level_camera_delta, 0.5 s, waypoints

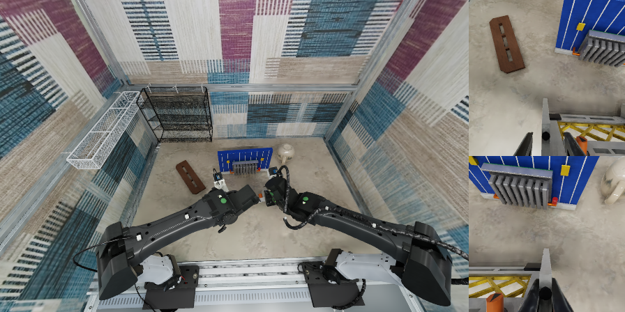R 148 654 342, -16 70 69, 98 0 22, 10. L -55 621 288, -17 76 63, 96 -3 29, 33. Camera 799, -1 77 63, 100 1 0

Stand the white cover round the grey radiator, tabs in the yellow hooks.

R500500500500500500494 L528496498463518476495
